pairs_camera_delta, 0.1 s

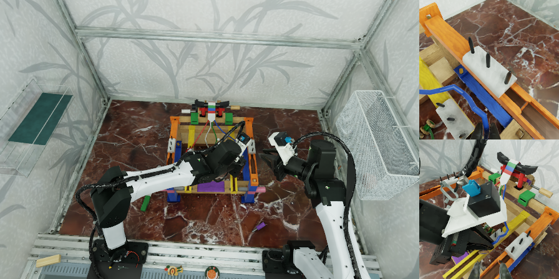R 174 47 786, -69 -31 66, 68 -60 42, 16. L 113 65 902, 56 -14 82, 72 57 -39, 5. Camera 967, 0 -57 -82

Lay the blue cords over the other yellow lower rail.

R: position x=+0 y=+0 z=+0 rotation rx=-0.1 ry=+0.0 rz=+0.1 grip=-1 | L: position x=+4 y=+17 z=+16 rotation rx=+0.9 ry=+1.6 rz=+0.8 grip=-2
